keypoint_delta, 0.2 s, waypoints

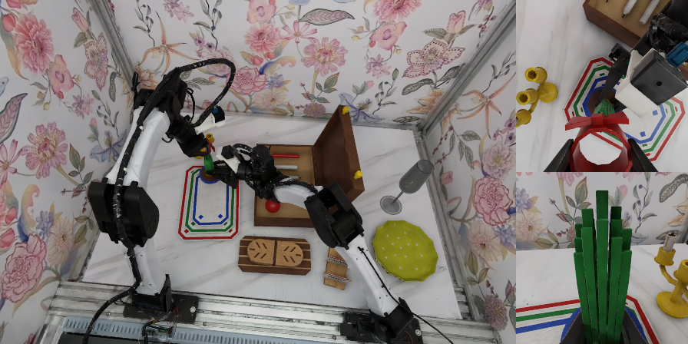R -139 795 525, -98 11 15, 15 1 99, 25. L -153 676 524, 33 92 22, 51 2 -86, 45. Camera 899, 1 84 54, 100 -2 0

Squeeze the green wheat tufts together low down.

R499500499502502507500501494 L503504501496500505504501494
